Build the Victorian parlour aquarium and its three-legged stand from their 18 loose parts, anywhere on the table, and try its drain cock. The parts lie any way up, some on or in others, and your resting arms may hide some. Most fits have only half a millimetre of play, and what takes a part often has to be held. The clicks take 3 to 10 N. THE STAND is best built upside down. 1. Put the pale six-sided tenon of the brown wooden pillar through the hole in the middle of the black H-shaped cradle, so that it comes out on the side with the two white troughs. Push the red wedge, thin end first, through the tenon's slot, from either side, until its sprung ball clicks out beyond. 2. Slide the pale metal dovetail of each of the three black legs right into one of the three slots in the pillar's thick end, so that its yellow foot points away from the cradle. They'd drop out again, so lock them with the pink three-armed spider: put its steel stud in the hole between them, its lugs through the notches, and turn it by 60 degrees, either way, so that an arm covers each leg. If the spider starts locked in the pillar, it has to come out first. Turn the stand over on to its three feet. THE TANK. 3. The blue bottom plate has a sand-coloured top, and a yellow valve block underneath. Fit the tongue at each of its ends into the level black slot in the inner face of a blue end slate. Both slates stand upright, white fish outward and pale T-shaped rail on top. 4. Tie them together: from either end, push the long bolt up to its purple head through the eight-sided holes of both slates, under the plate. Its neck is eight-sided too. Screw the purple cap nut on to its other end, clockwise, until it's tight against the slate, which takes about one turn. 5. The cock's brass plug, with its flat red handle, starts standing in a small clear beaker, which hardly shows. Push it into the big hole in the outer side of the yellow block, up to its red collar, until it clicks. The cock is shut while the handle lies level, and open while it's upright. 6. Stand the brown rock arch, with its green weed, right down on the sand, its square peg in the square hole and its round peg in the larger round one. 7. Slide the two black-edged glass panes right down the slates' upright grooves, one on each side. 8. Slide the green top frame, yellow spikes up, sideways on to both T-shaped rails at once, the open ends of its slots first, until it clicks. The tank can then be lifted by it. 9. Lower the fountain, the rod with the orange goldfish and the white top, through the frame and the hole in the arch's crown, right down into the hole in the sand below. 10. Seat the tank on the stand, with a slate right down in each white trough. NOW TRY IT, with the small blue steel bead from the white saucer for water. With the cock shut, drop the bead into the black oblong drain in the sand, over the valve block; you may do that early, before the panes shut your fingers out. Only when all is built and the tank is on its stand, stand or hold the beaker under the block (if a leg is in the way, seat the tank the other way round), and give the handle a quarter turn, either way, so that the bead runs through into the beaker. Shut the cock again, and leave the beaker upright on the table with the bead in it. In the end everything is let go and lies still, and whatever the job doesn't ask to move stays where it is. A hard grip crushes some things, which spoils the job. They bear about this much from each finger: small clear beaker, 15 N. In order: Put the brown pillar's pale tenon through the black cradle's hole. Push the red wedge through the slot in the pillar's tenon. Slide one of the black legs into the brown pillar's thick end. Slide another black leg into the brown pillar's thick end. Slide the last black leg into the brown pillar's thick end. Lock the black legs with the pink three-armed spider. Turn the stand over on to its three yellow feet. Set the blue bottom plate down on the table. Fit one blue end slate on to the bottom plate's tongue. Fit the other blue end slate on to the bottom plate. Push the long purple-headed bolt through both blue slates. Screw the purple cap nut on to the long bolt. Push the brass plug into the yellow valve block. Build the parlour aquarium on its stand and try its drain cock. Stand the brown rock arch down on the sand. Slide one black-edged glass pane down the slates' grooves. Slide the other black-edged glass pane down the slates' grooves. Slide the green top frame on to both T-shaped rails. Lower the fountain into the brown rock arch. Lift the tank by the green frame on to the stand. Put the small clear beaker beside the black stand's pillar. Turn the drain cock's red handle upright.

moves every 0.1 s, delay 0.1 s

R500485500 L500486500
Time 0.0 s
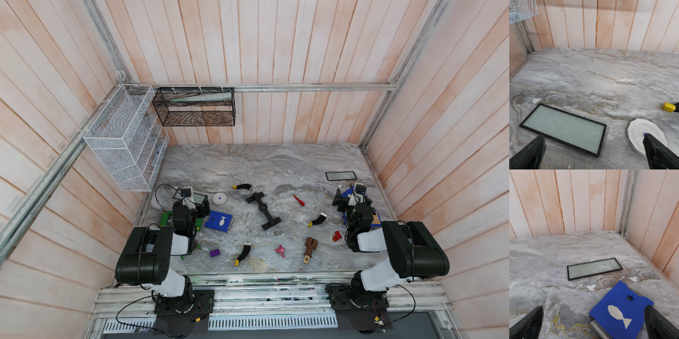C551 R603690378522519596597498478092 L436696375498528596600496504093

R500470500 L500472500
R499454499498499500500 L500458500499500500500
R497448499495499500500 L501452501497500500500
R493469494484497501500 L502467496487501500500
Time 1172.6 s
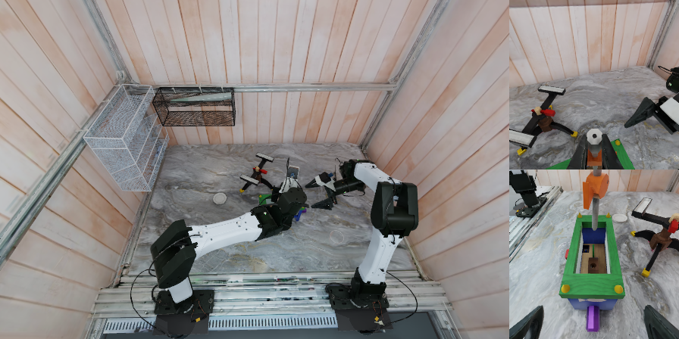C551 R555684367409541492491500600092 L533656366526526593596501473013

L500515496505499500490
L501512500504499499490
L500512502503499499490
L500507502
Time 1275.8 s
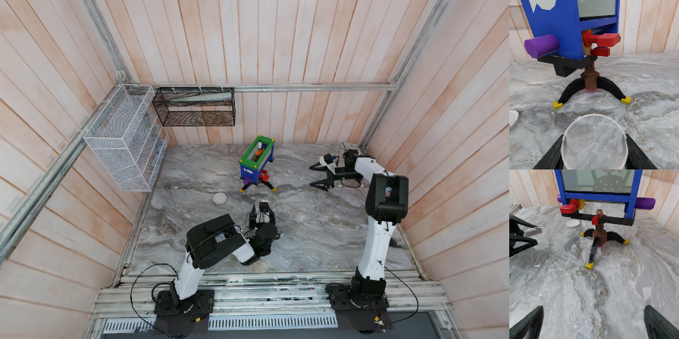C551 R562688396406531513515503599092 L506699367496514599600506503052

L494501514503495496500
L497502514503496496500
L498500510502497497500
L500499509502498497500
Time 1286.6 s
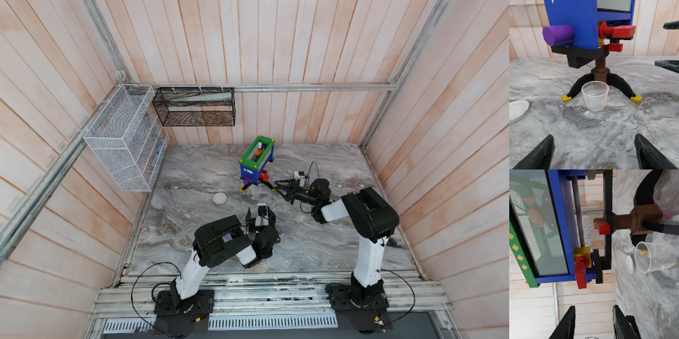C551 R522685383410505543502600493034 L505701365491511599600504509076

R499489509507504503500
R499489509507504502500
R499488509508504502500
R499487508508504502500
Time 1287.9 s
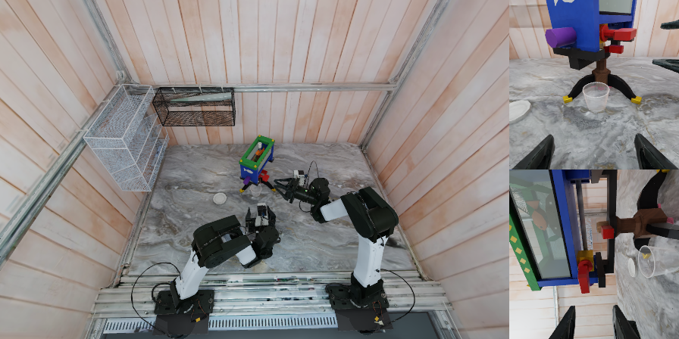C551 R522684385411503546501600495034 L505700364490511599599503510076

R500493503505502501500
R500496502504501501500
R500496501503500501500
R500496501503500501500
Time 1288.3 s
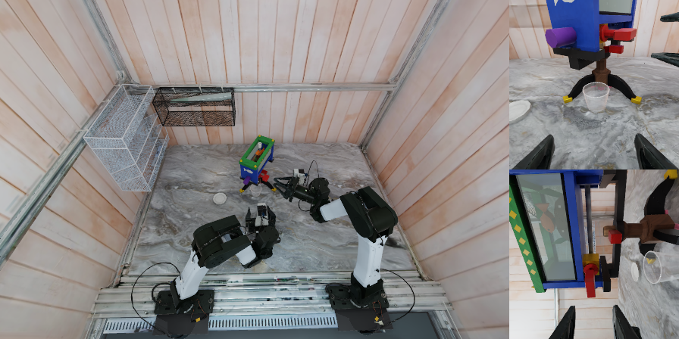C551 R521683385412502547501600497034 L505700364490511599599503510076

R500496501
R500497501
R500497501
R500497501
R500497501
R500496500
R500497500
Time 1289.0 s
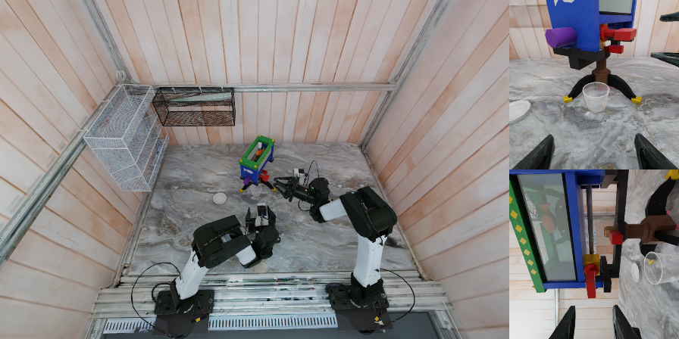C551 R521683385412501547500600498034 L505700364490511599599503510076

R500498500
hold
hold
hold
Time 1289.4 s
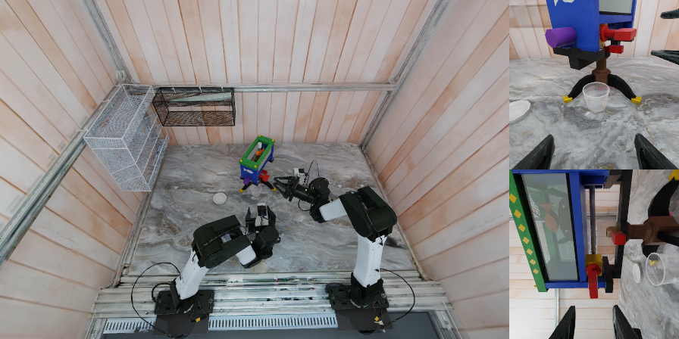C551 R521682386412500547500600499034 L505700364490511599599503510076

R494499503501500499495
R487499505501499499495
R482499507500499498494
R482503507
R488507505497500497500
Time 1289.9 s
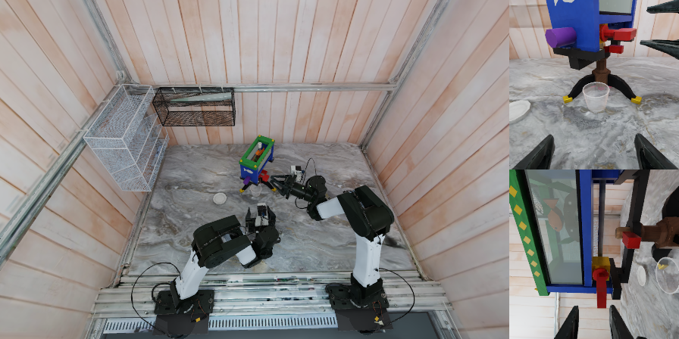C551 R516680387411498545499600503027 L505700364490511599599503510076

R492509505497501497500
R493509506497501498500
R491508506497501498500
R491507505497501498500
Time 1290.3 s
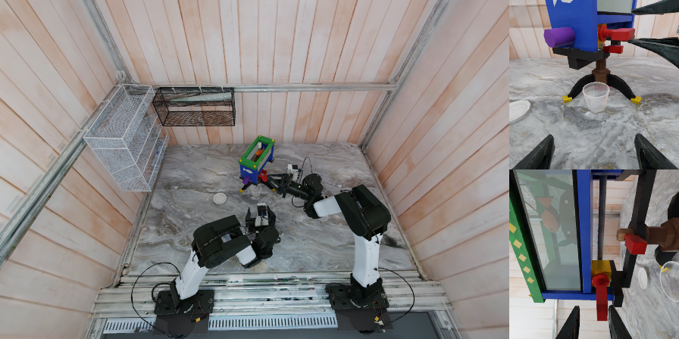C551 R514680389411499545500600502026 L505700364490511599599503510076

R492506505497501498500
R492506505497501498500
R495506504
R498507502497501498500
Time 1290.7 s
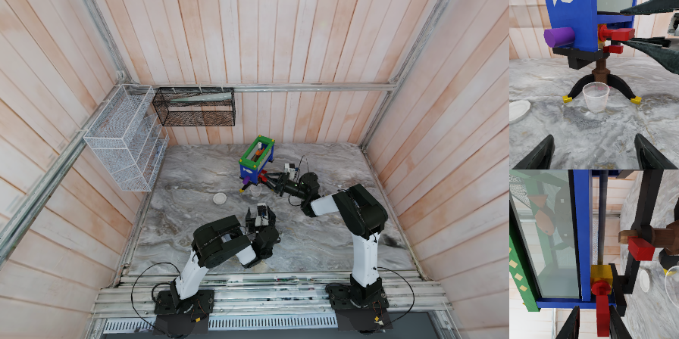C551 R511680390411500545500600502026 L505700364490511599599503510076

R500507501
R500506501
R500506501
R500506501
R500506501
R499506501
R499505501
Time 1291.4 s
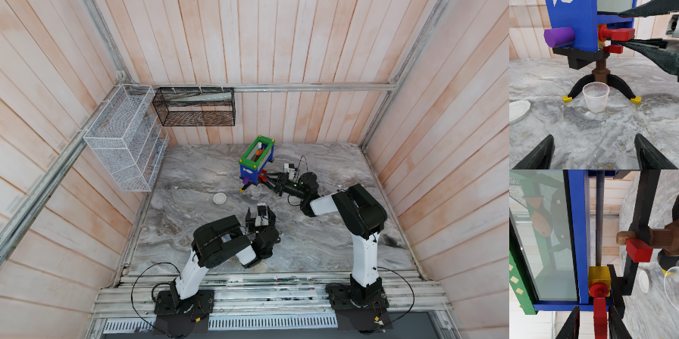C551 R511681390411501546501600501026 L505700364490511599599503510076

R500504500
R500503500
R500503500
R500503500
R500503500
R500503500
R500502500
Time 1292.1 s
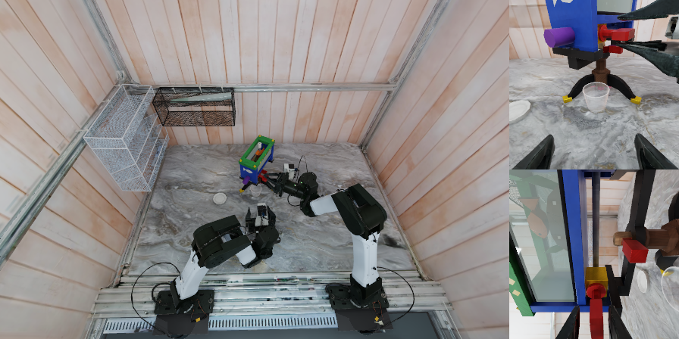C551 R511682390411502546502600500026 L505700364490511599599503510076

hold
hold
hold
hold
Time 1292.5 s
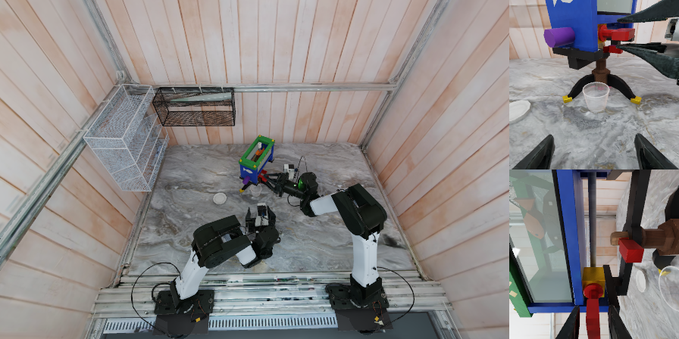C551 R511682390411502546502600499026 L505700364490511599599503510076

hold
R499499499
R498499499500502501500
R498499499
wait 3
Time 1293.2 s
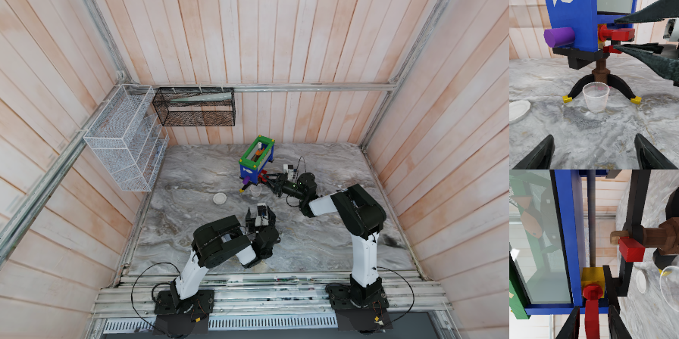C551 R510682390412503547502600499026 L505700364490511599599503510076

hold
hold
hold
hold
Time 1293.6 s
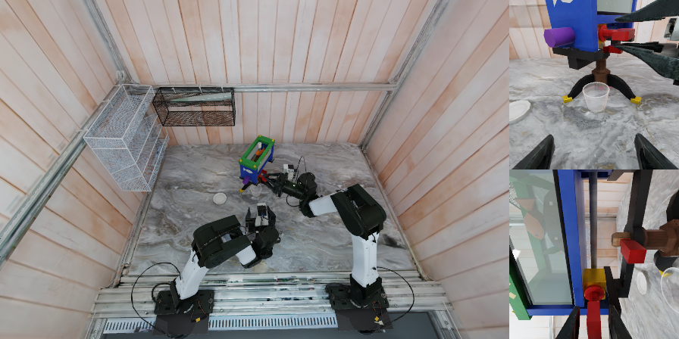C551 R510682390412502548502600500026 L505700364490511599599503510076

hold
hold
hold
hold
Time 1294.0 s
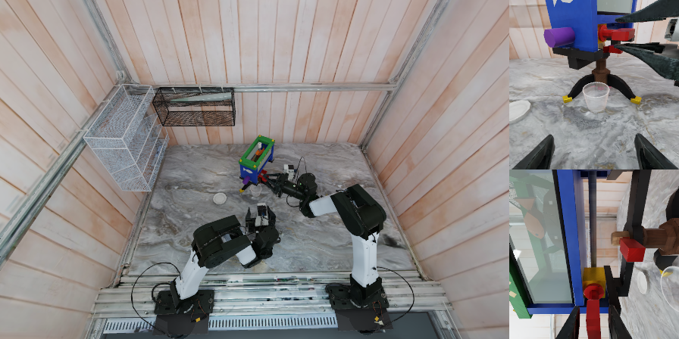C551 R510682390412502548501600499026 L505700364490511599599503510076

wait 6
R500500500501500500480
R500500500501500500480
R500500500500500500491
hold
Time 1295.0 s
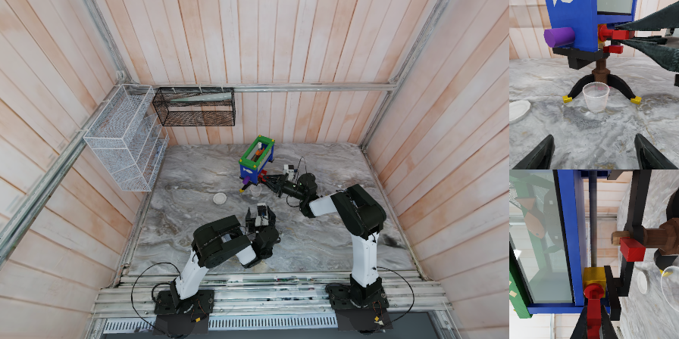C551 R510682390412502548501600499010 L505700364490511599599503510076

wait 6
R500500500512500493500
R500500500523500487500
R500501500533500482500
R500501500538500479500
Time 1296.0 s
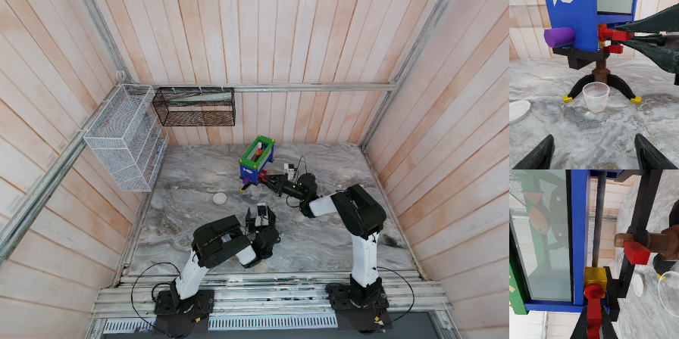C551 R510682390412502548507599510010 L505700364490511599599503510076

R500500500540500478500
R500501500542500477500
R500501500542500477490
R500500500543500477490
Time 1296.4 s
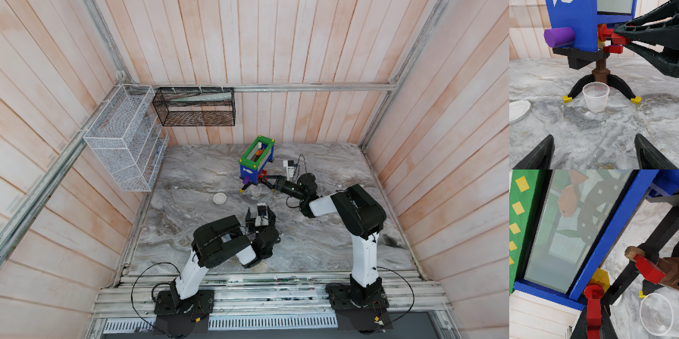C551 R510682390412502548526586545010 L505700364490511599599503510076

R500500500543500477490
R499500500543500477490
R499501500543500477490
R500501500543501477490
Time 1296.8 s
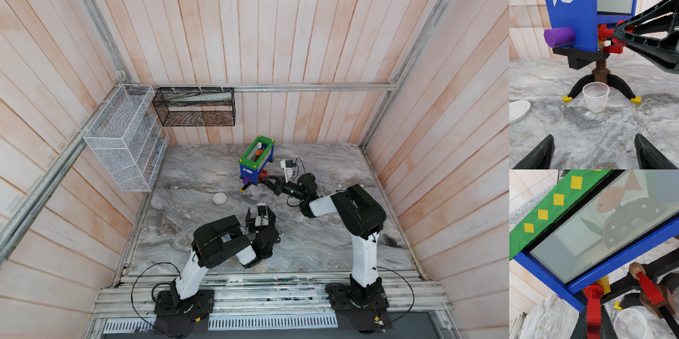C551 R510682390412502548543549576010 L505700364490511599599503510076

R500500501543501477490
R500500501543501477490
R500500500531500483490
R500500500519500489490
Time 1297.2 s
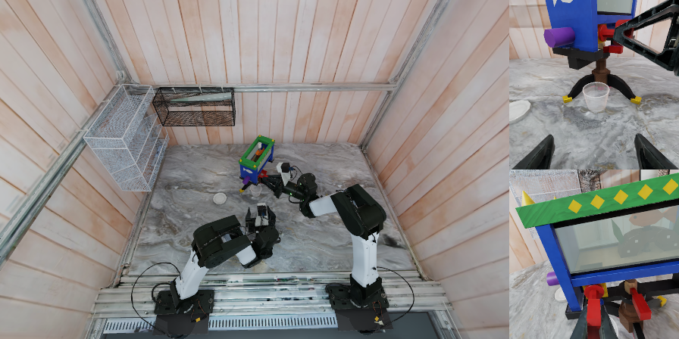C551 R511682390413501548548508587010 L505700364490511599599503510076

R500501500510500494504
R500500500505500497500
hold
R500500500501500499490
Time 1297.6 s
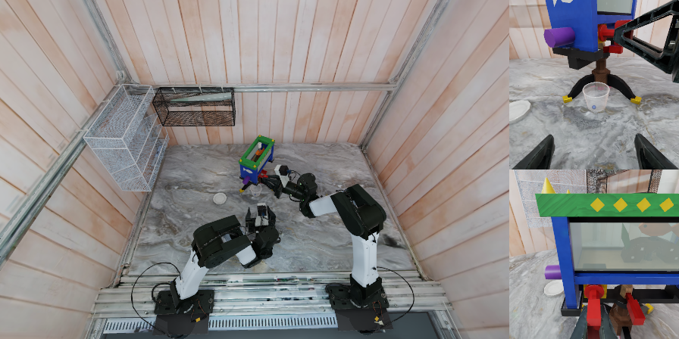C551 R510682390413501548548498587010 L505700364490511599599503510076

hold
R500500500500500500504
R500500500488499506500
R500500500477499512500
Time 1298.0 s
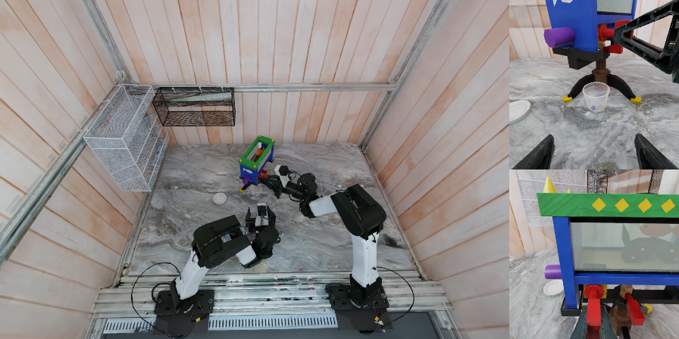C551 R510682390413501548548499587010 L505700364490511599599503510076

R500500500467499517490
R500500500462499520490
R500500500459499522504
R500501500457499523500
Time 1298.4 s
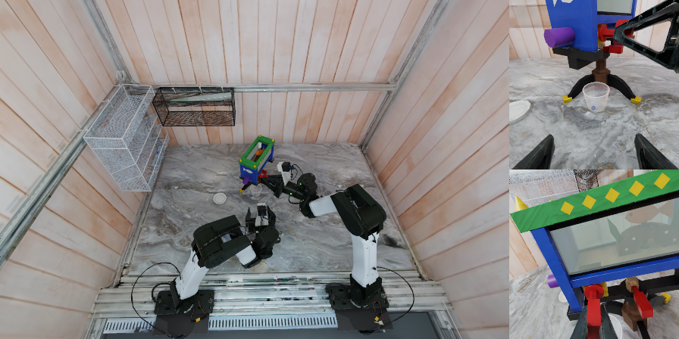C551 R510682390412501548546534582010 L505700364490511599599503510076

R500500500456499523500
R500501500456499523490
R500500500456499523490
R499500500457499523504
